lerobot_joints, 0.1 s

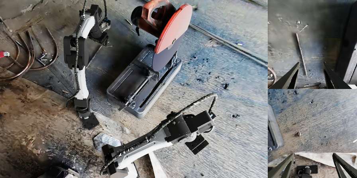R joints -14 77 98 -83 -5 -12, 276 -264 303, 47 -3 -88, -2 -100 2, 93. L joints 47 109 99 -71 6 23, 283 486 153, 19 5 -98, 39 -92 3, 58. Camera -89 -385 1169, 29 42 -86, 82 -57 0
{"right_j1.pos": -13.8, "right_j2.pos": 77.2, "right_j3.pos": 97.6, "right_j4.pos": -83.0, "right_j5.pos": -4.9, "right_j6.pos": -12.0, "right_grip.pos": 100, "left_j1.pos": 46.7, "left_j2.pos": 108.6, "left_j3.pos": 99.4, "left_j4.pos": -71.4, "left_j5.pos": 6.2, "left_j6.pos": 23.2, "left_grip.pos": 63}

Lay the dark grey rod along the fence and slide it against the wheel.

{"right_j1.pos": -13.8, "right_j2.pos": 77.2, "right_j3.pos": 97.6, "right_j4.pos": -83.0, "right_j5.pos": -4.9, "right_j6.pos": -12.0, "right_grip.pos": 100, "left_j1.pos": 48.6, "left_j2.pos": 115.4, "left_j3.pos": 106.0, "left_j4.pos": -72.5, "left_j5.pos": 4.7, "left_j6.pos": 21.9, "left_grip.pos": 56}
